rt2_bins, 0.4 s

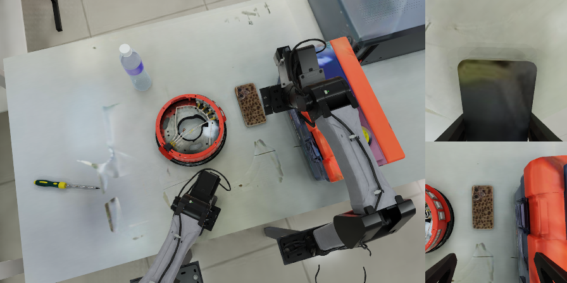R 411 -212 224, 42 -4 -90, -1 -100 3, 91. L 178 81 41, 0 -4 -100, -63 -77 3, 64. Camera 153 49 949, 24 -7 -97, -26 -97 0

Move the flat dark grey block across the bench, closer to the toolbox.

0 104 101 137 125 132 127 0 129 111 114 128 128 144 189
